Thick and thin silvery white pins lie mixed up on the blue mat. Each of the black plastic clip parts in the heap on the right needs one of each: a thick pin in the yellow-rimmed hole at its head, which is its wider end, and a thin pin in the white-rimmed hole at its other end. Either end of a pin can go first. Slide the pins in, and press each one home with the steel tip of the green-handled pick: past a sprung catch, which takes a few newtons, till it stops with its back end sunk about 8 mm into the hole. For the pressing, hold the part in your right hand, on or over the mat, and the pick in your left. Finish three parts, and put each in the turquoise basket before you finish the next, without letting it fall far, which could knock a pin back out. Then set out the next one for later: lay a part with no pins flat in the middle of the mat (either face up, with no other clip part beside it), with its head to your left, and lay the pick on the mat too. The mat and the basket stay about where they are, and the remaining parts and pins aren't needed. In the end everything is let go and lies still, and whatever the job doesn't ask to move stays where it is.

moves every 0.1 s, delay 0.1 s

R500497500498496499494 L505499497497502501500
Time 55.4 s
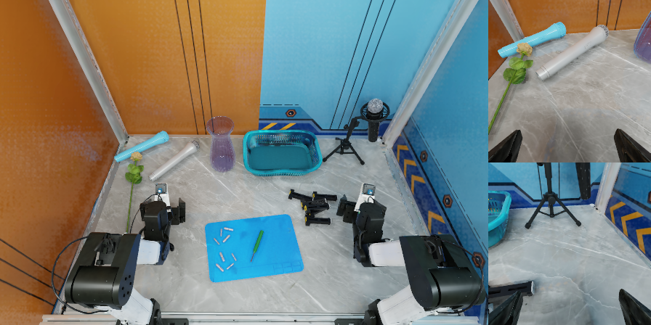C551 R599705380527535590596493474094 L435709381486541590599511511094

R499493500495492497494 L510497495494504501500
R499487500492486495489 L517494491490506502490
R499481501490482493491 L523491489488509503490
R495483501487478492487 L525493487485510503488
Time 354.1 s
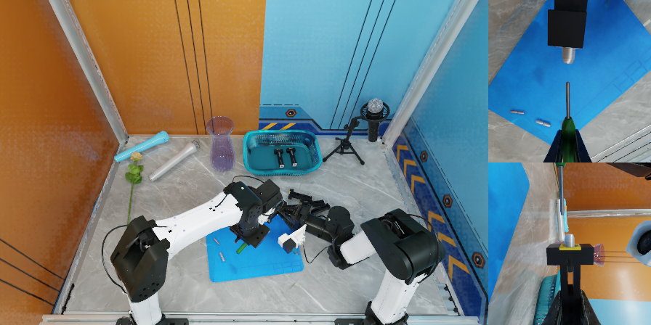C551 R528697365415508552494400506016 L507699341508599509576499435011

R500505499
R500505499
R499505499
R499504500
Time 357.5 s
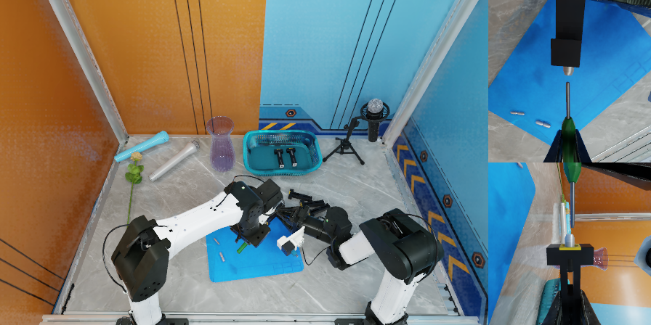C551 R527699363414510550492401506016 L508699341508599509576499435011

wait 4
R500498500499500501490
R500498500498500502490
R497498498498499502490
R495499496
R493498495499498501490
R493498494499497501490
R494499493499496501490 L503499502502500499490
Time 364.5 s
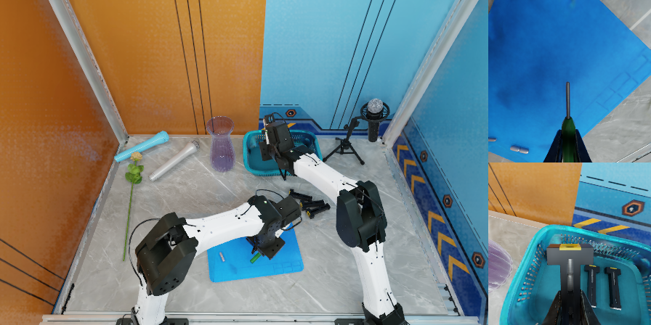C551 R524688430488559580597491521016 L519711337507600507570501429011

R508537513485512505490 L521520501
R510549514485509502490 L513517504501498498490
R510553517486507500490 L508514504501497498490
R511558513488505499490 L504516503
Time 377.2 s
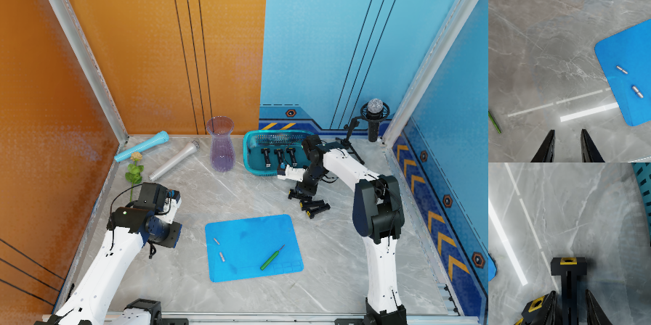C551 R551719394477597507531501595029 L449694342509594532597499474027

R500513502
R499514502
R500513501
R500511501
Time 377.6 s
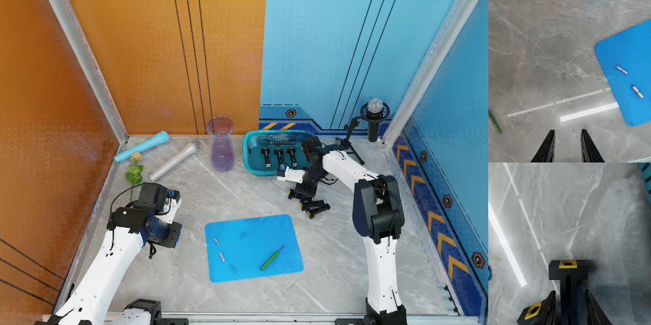C551 R551721394476597508531500595029 L449694342509594532597499474027

R500509501
R500509501
R500509500
R500509500
R500509500
R500509500
R500509500
R500509500
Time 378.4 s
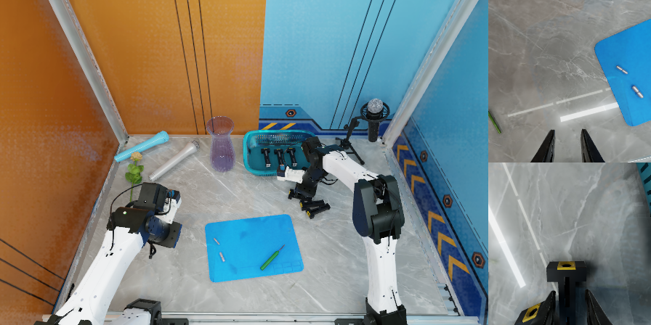C551 R551721395476597508531499595029 L449694342509594532597499474027

R500509499
R500507499
R500503499
hold
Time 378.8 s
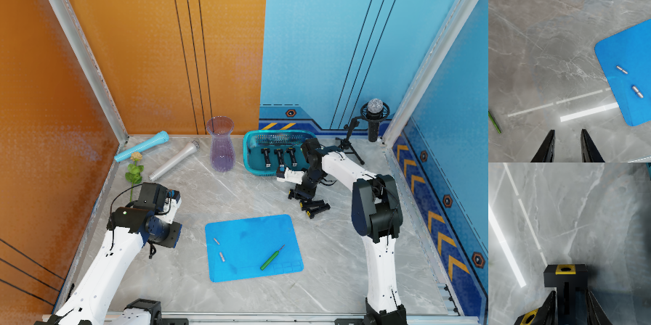C551 R551723395476597508531500595029 L449694342509594532597499474027

hold
R501501499500500499470
R501501499500500499470
R501501499500500499485
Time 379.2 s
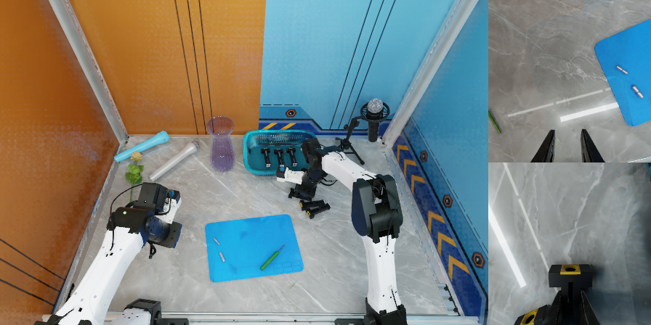C551 R551723395476597508531500595016 L449694342509594532597499474027

R501501499500500499485
R500501499500500499485
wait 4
R501487499
R500473499
R499451497500499500490
R496431498501498500490
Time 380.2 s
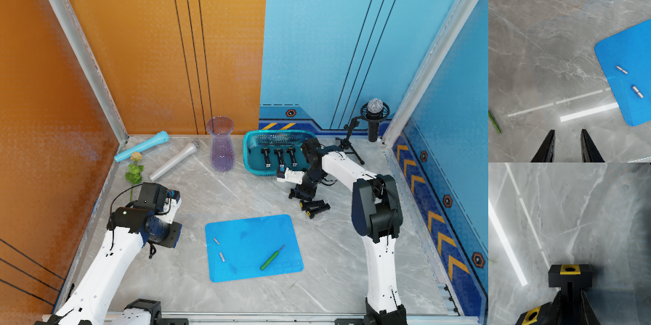C551 R551722394477597506531501595016 L449694342509594532597499474027

R486440487502496500490
R478458472501494500490
R471477459499493499490
R475485468499495500490
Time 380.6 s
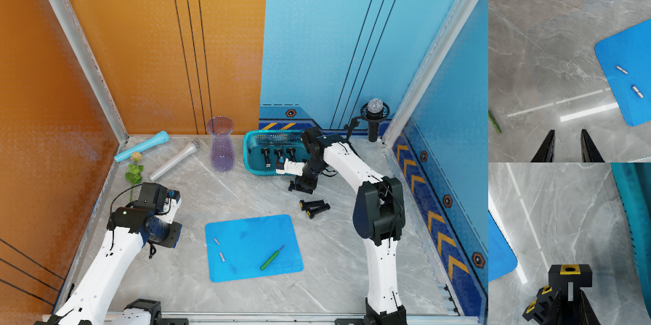C551 R548709392476597506528501596016 L449694342509594532597499474027

R476485474502496500490
R476483476504497501490
R472482472504497501490
R475479482505498502490
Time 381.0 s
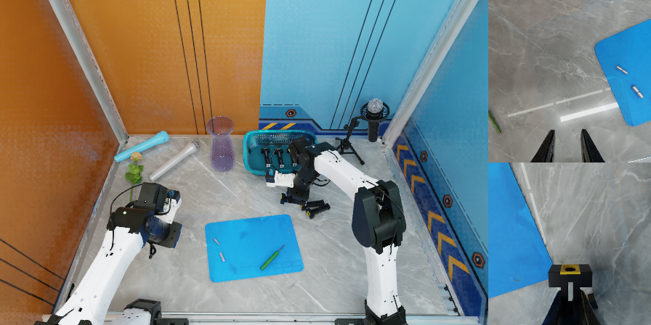C551 R541710382478597501522504597016 L449694342509594532597499474027

R473480482506497502490
R474483480505498502490
R472484474504497502490
R476483481505498502490
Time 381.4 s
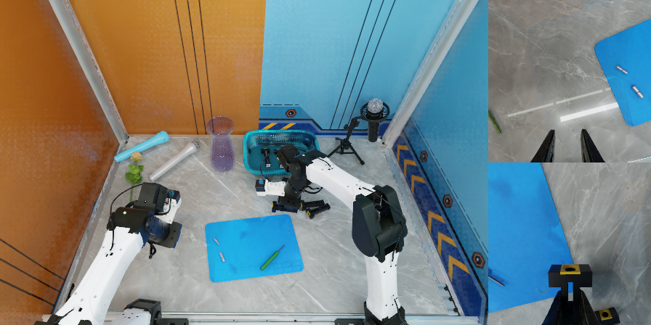C551 R532710372478597499516504599016 L449694342509594532597499474027

R474482481505498502490
R474483480505498502490
R470484475505497502490
R476484480505498502490
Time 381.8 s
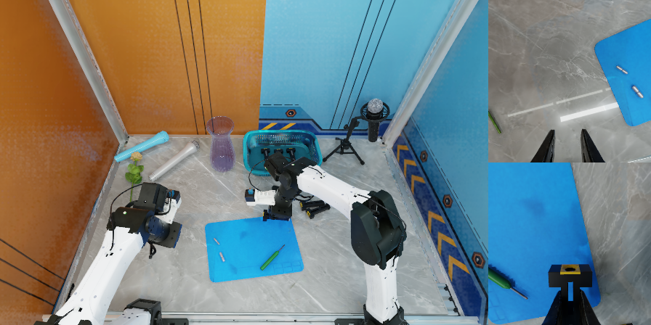C551 R524710364478597499510504599016 L449694342509594532597499474027

R475483479505498503490
R474483480505499503490
R470483475504498503490
R475483481504498503490
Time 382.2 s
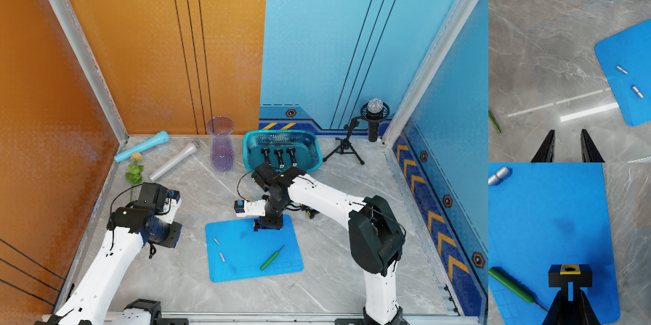C551 R516710355478597498505503600016 L449694342509594532597499474027

R476491481504498503490
R478498482504499503490
R480499485504499503490
R483503491504500503490
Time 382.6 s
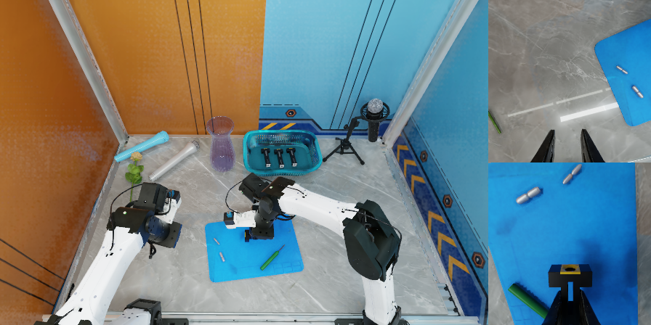C551 R509712347478598496501504600016 L449694342509594532597499474027

R487505498504501504490
R492509503504502503490
R494505504504502503490
R493504506504502503490
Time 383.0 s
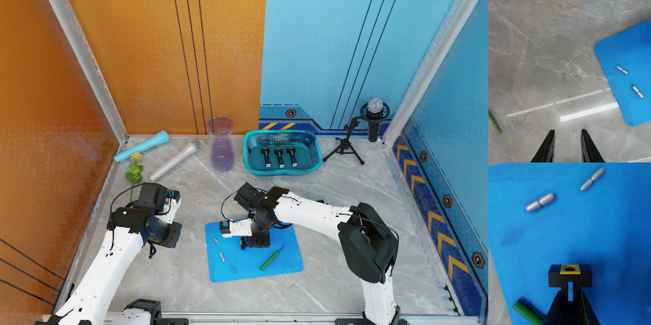C551 R507716344478597497499503600016 L449694342509594532597499474027

R494504506503502502490
R494505505503501502490
R495506504
R497508503
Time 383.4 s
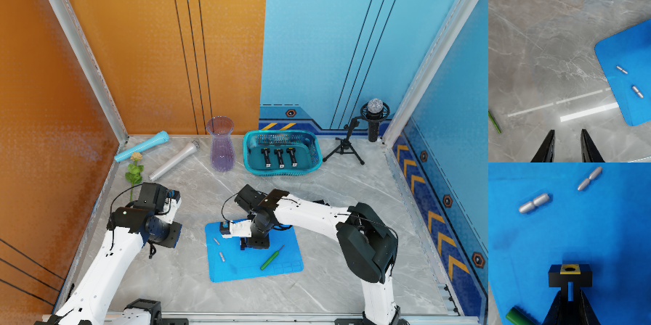C551 R506719345476597498500502600016 L449694342509594532597499474027

R496507503
R496507504
R496504504
R496502503
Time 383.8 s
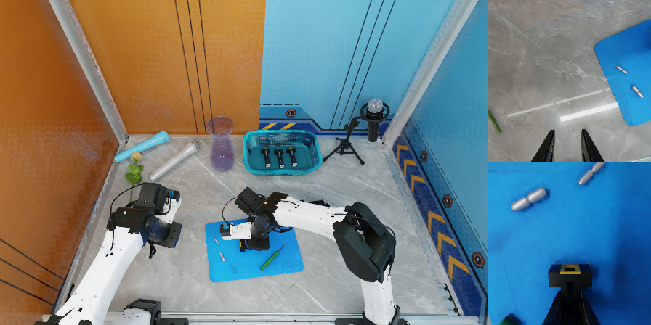C551 R506722345476597498500502600016 L449694342509594532597499474027

R497499503
R497498503
R497498503
R497498503
R497498503
R497498503
R497498503
R497498503
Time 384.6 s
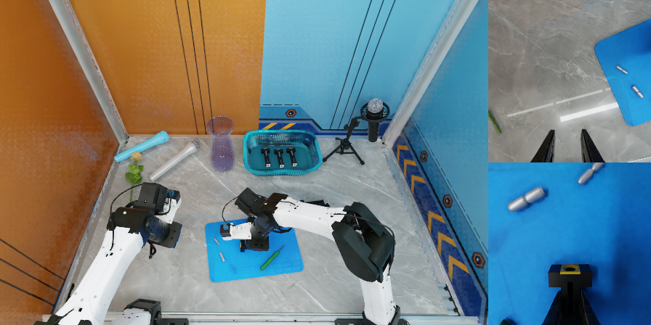C551 R506722345476597499500501600016 L449694342509594532597499474027

R497498501
R498499500
R498498500
R498498499
R498498499
R498498499
R498498499
R498498499
R498498499
R498498499
R498498500
R498498500
R498498500
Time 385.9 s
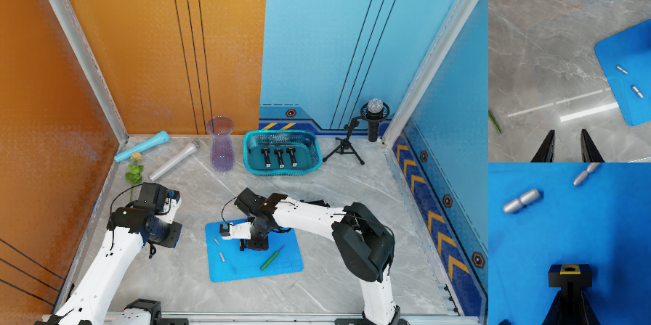C551 R506722345476597500501500600016 L449694342509594532597499474027

hold
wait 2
R500499501500500500523
R500499501500500500523
R500500501499500500519
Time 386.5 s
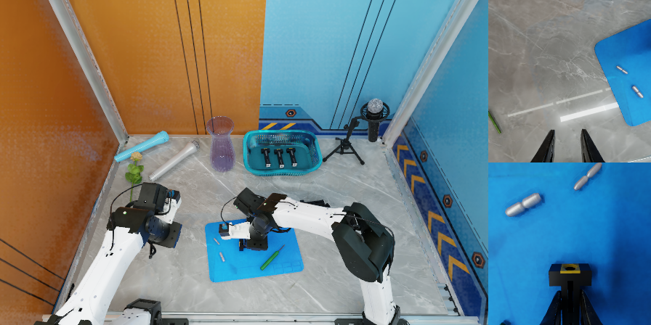C551 R505722345475597501500499600027 L449694342509594532597499474027

hold
hold
R502501499
R502501499
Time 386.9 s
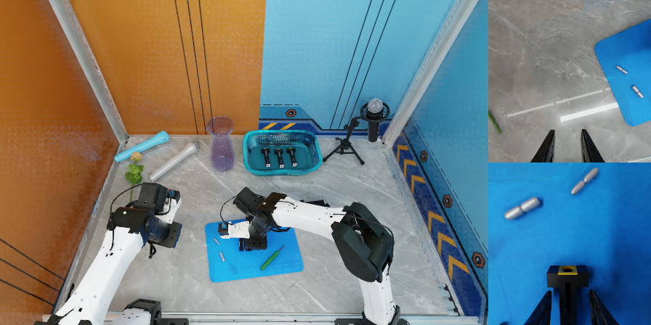C551 R505721346475597501500499600037 L449694342509594532597499474027

R502501499
R502501499
R502501499
R502487499
R502474499
R505455500500507501500
R509441500500514502500
R525445502500518502500
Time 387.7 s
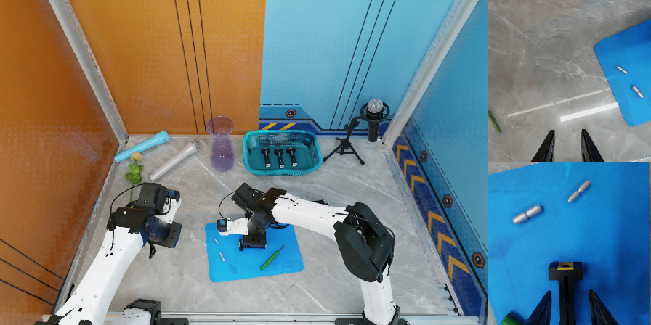C551 R504717346475597501501500600037 L449694342509594532597499474027

R537454506501519503500
R546470508501519501500
R553483509500519500500
R552487509499518499500
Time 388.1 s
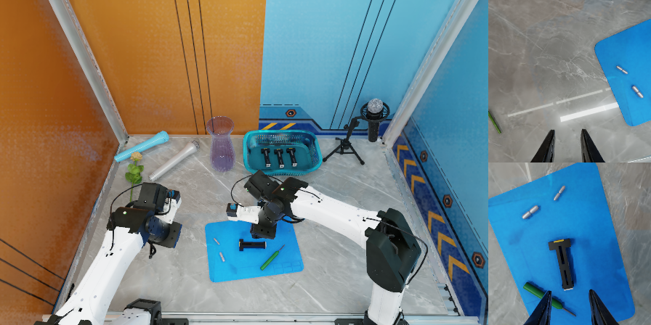C551 R510702348471596506517499598037 L449694342509594532597499474027

R550487508500517500500
R549484509501516501500
R549484508502516502500
R546485507502515501500
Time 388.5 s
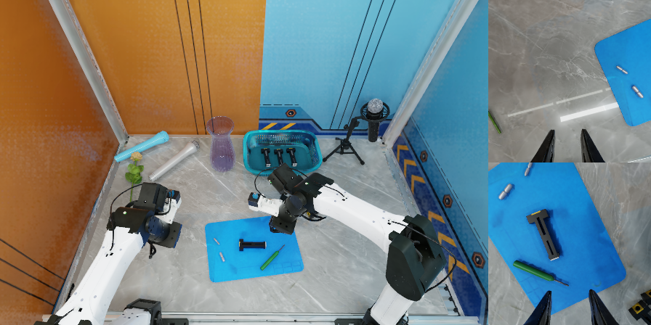C551 R526698352473596510536500593037 L449694342509594532597499474027

R534489504501511501500
R529492502500509501500
R526494501500508500500
R527495500500508500500
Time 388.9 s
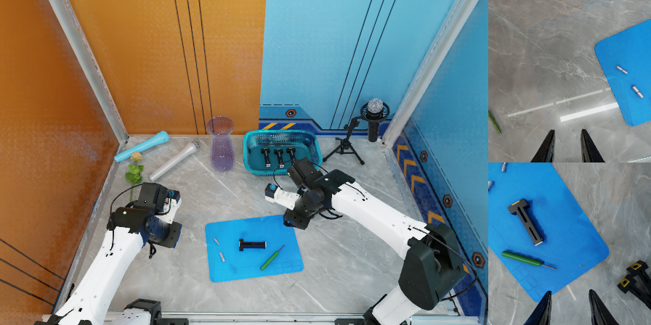C551 R536694354473595515547500588037 L449694342509594532597499474027

R523493499500507501500
R520494499500506501500
R518495498500505501500
R516496497500505501500
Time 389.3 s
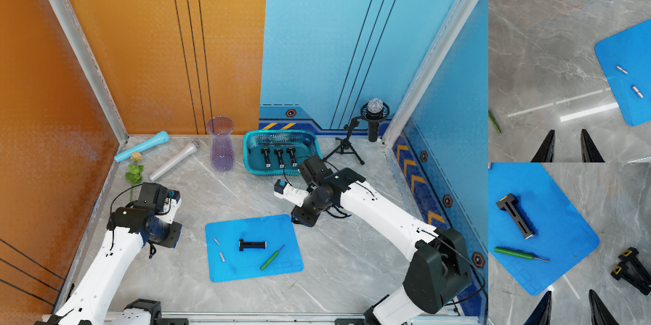C551 R541693356474595517552500585037 L449694342509594532597499474027

R515496497500504501500
R514495497500504501500
R514496497500504501500
R511496496500503501500
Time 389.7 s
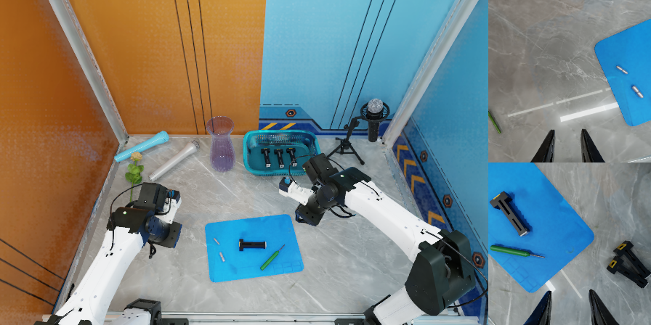C551 R545692357474595518556500583037 L449694342509594532597499474027

R508497496
R506498495
R506498495
R506498495
R506498495
R506498495
R506498495
